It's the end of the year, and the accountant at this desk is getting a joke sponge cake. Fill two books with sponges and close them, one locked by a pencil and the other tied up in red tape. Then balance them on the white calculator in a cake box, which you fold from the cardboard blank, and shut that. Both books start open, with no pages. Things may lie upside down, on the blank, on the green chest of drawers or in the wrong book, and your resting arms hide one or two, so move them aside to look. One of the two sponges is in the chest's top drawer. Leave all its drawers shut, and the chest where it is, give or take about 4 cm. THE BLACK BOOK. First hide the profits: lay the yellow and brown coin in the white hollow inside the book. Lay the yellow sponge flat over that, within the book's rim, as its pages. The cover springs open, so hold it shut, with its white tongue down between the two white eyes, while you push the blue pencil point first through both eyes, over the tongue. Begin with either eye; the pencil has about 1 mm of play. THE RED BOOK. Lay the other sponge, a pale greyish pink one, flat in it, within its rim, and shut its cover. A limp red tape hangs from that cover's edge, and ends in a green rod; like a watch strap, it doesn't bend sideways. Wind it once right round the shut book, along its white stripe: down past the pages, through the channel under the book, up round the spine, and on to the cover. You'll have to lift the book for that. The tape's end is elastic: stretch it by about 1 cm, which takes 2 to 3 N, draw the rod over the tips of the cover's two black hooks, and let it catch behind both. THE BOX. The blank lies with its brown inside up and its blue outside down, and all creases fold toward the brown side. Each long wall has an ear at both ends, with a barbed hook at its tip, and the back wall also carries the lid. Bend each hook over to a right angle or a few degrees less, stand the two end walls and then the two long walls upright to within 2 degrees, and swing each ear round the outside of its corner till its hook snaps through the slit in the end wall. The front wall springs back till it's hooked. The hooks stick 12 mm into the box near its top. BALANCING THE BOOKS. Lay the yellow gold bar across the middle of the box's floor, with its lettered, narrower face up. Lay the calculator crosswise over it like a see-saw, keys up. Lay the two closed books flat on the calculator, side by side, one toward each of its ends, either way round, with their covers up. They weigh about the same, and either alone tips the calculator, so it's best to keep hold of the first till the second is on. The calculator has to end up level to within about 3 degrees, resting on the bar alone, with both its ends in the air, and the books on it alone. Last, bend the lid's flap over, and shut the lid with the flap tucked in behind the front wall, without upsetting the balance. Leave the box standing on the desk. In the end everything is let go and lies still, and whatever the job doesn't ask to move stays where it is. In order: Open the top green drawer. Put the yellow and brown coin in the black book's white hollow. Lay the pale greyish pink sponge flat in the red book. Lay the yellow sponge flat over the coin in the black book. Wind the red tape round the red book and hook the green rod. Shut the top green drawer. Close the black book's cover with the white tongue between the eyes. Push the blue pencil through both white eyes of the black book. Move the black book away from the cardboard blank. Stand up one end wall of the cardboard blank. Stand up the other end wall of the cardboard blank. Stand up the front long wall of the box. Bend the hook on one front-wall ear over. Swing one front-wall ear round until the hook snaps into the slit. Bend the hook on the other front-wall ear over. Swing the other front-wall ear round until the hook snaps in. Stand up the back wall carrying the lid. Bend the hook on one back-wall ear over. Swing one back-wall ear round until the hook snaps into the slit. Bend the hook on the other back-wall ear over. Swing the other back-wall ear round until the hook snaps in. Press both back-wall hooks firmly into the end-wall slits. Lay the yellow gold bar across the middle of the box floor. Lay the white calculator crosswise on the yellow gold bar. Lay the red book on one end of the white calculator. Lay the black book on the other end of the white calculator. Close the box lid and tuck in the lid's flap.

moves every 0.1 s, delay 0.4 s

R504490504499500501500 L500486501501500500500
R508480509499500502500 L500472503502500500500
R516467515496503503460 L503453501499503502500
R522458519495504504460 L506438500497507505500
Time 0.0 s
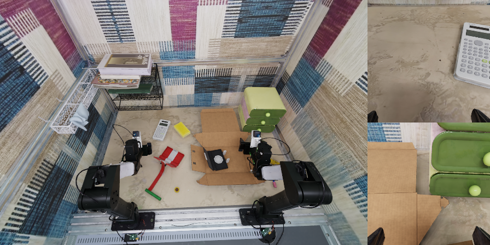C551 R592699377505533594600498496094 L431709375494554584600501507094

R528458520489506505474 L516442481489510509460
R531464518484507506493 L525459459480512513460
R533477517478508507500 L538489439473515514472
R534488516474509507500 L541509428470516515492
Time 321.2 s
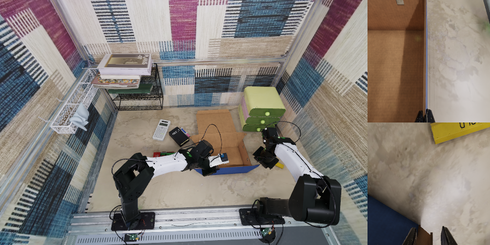C551 R599704340508599511563503423028 L542704332571570503507498400003

R500501498
R500501498
R500501498
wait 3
R500501499499500500472
R500501499499500500472
R500501500500500500490
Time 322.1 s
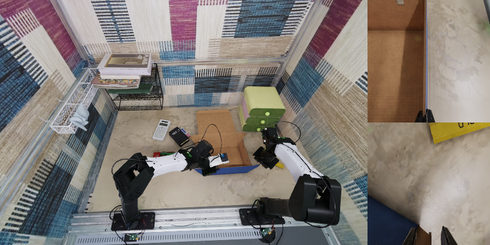C551 R599704340509599510564502423028 L542704332571570503507498400003

hold
hold
hold
hold
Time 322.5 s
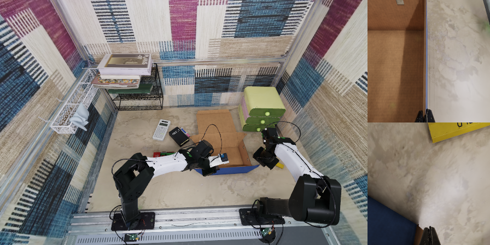C551 R599704340509599510564502423002 L542704332571570503506498400003

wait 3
R497501502501491501499
R494501504502483501499
R493501504502476501499
R492501503502473500499
R492501502502472500499
R493501501502471500499
R493501501501470500499 L500500501498498500499
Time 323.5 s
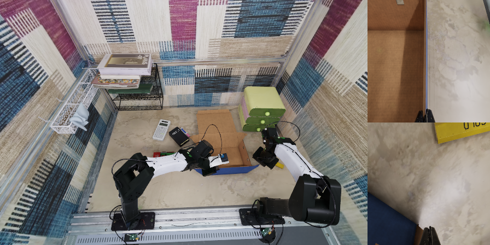C551 R599704340508599511570502428002 L542704332571571503506499400003

R493502501501470500499 L500500501497497500499
R492502501501470500499 L500500501497497500499
R492502501501470500499 L500500501497497500499
R493502501500470501499 L499500502497497500499
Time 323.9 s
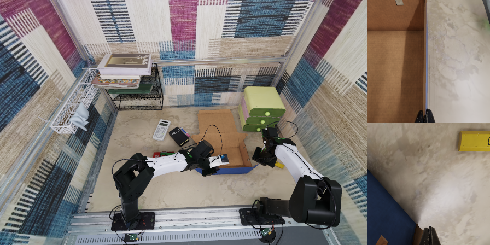C551 R597704342505599515585504448002 L542704332571571503504500400003

R493502501500470501499 L499500503497497500499
R494502501500470500499 L498500504497496500499
R494501502500470500499 L498500505497496500499
R495501501500470500499 L497500505497496500499
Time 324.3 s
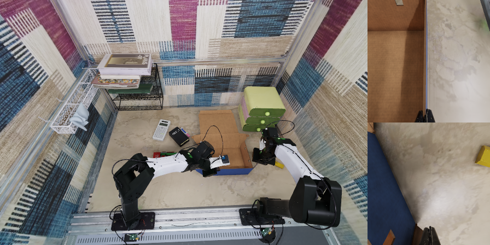C551 R595704343501599516596504472002 L542704331571571503503501400003

R495501501499469500499 L497500505497496500499
R496501500499470500499 L497500505497496500499
R497500500499470500498 L497500505497496500499
R497500497499470500498 L497500506497496500499
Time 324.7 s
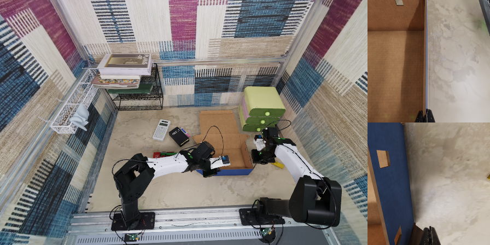C551 R593704344496598517600504499002 L543704330571570502502501400003

R497500496499470500498 L497500506498497500499
R496500496499470500498 L497500506498497500499
R496500496499470501498 L497500506
R496499496499470501499 L497500506
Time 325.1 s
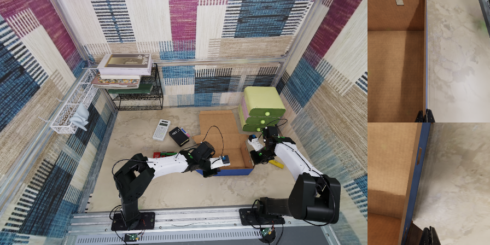C551 R591704344491598516596504526003 L543704330571570502503500400003

R496500496499471501499 L497500506
R497500497499479501499 L497500506
R498500497499487501499 L497500506
R500501498500493501499 L497500506
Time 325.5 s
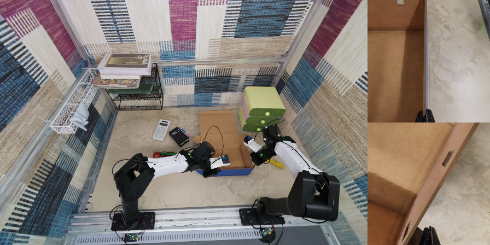C551 R590704344488598513585503552002 L543704330571570502504498400003

R501501498500496500499 L497500505
R501501498 L497500505
R501501498 L498500505
R502501498 L498500505
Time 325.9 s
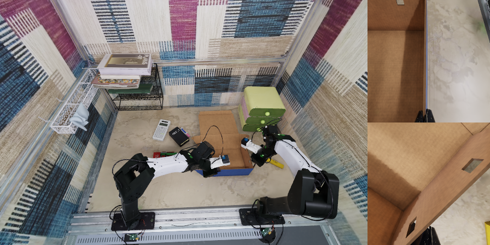C551 R589704344487599511574503567002 L543704330571570501504498400003

R502501498 L498500505
R501501498 L498500505
R501501498 L498500505
R501501498 L498500505
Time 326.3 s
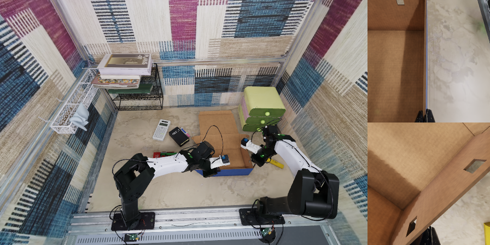C551 R589704343487599511573502569002 L543704330571570501504498400003

R501501498 L498500505
R501501498 L498500505
R501501498 L498500505
R502501498 L498500504
R502501498 L498500504
R501501499 L498500504
R501501498 L498500504
R501501499 L498500504
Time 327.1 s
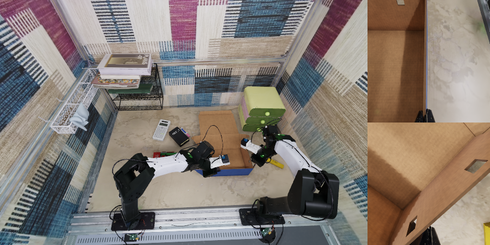C551 R589704343487599511572502569002 L543704330572570501504497400003

R502501498 L498500504
R502501499 L498500504
R501501499 L499500503
R502501498 L499500502
R502501498 L499500502
R502501498 L499500502
R502501499 L499500502
R501501498 L499500502
R501501498 L499500502
R502501499 L499500502
R502501498 L499500502
R501501498
R501501498
R500501498499497501499
R499501497499493501499
R498501496499490502499
R497501495498489502499
R498501495498491502499
R499501495498494502499
R501501496498496500499
R502501497499498499499
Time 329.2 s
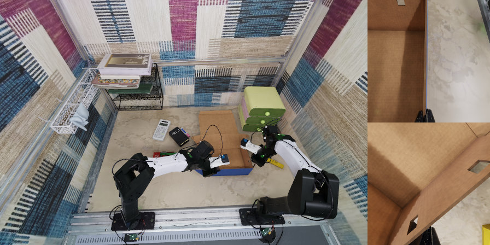C551 R589704343486598511569502572002 L542704330572570501504497400003

R503501497
R502501497
R502501497
R502501497
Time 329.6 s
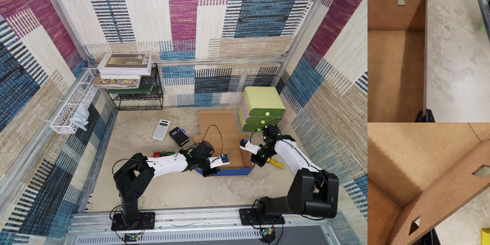C551 R589704343485598510566502575002 L542703330572570501504497400003

R502501497
R502501497
R502501497
R502501497
R502501497
R502501497
R502501497
R502501497
R502501497
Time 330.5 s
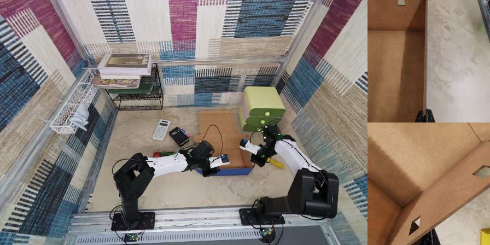C551 R589704343485598510565502576002 L542703330572570501504497400003

R501500498
R500499500500500500499
R500499500500500500517
R500500500500500500517
R499500499500501500512
R496499498 L502502492502505501498
R495500497 L504502488502507501499
R495500497499502502500 L504502488502507501499
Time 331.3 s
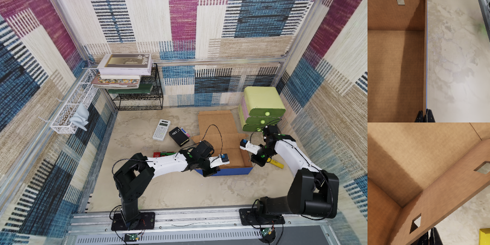C551 R590704344486598511565501576011 L542703332572570502507496400003

R495490497 L504502488502507501499
R495481498 L504502488502507501499
R495473497 L504502488502507501499
R494467499501502502500 L504502488502507500499
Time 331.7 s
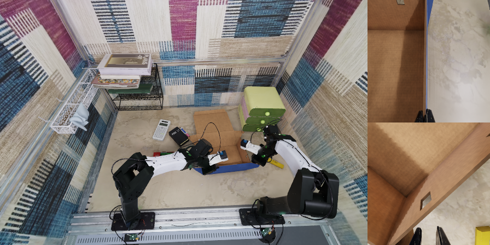C551 R590704344487598512564499577018 L541703334571570505511495401003

R495463498501507502500 L504502488502507500499
R495460497501512501500 L503501490502507499499
R495471495500519501507 L503501491501507499499
R495485492500525501507 L502502490501507499499
R494494491500529502511 L503502489501507500499
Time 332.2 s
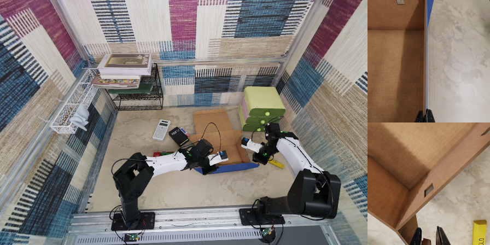C551 R590699344487599510564501577018 L541703334571570506512496401003

R492497493500530502508 L503502489501507500499
R492496496501531502511 L503502489501507500499
R493495499502532502507 L503501490501506499499
R494494500503533502509 L503501490501506499499
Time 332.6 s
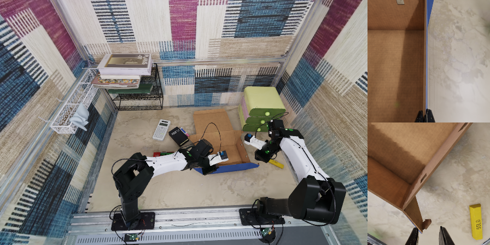C551 R591692342490599512574499567026 L541703334571571506512497401003

R494494500504533502506 L503501491501506499499
R494494499504533502510 L502502490500506499499
R494494499504533502507 L502502490500506499499
R495494499504533502507 L503502489500507499499
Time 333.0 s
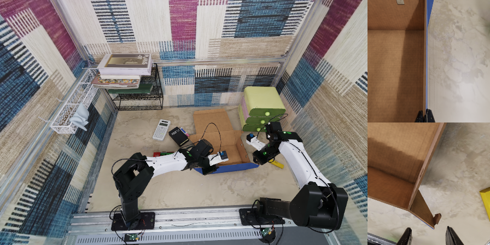C551 R591692340494599512589499546039 L541703334571571506512497401003

R495494498503533502500 L503502489500507499498
R495495496502533502506 L503502489500507499499
R495495494502533502500 L503502489500507499499
R495495492501534502500 L503502488500507499499
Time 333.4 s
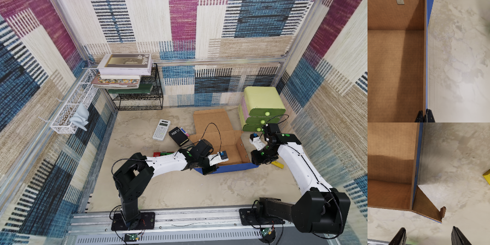C551 R590692338499599513598499520050 L541703334571571506512497401003

R495495491501534501500 L503502490500506499499
R496494493502533501500 L502501491500505499499
R496493495503533500500 L502501491500505499499
R497492497504533500500 L502501491500505499499
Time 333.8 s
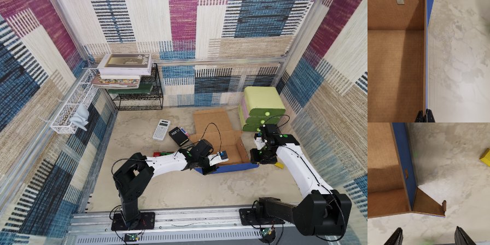C551 R590692337503599513600498493056 L541703334570571506512497401003

R496491498504534500500 L502501491500505499499
R497491500505526500500 L502501491500505499499
R497491502505518500500 L502501491500505499499
R496491506505511502500 L502501491500505499498
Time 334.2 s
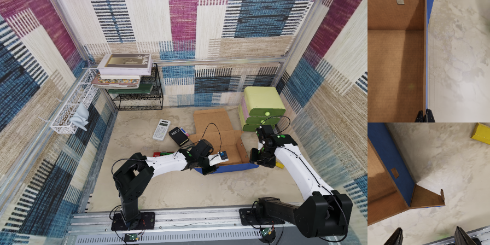C551 R589692335507599510594497467056 L541703334570571506511498401003

R495492508505507503500 L502501492499505499499
R495492509505505503500 L502501492499504499499
R494492508505504503500 L502501492499504499499
R494492508505504503500 L502501492499504499499
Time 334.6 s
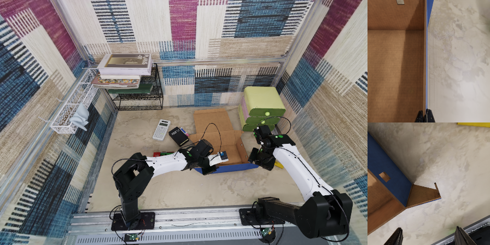C551 R589692333510599509586496449056 L541703334570571506511498401003

R494492508505504503500 L502501492499504499499
R494492508505504503500 L502501492499504499499
R493492508505504503500 L502501492499504499499
R493492508505504503500 L502500493499504499499
R495492508505504502500 L502500494
R496493506504503502500 L502499496
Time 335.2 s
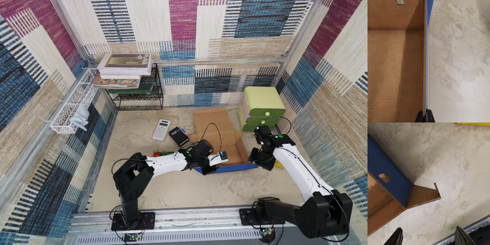C551 R589692333510599509585496448056 L541704334570571506510498401003

R496494506504503502500 L502499497
R496494506504502502500 L501499497
R496494506504502502500 L502499498
R496494506504502502500 L501499498
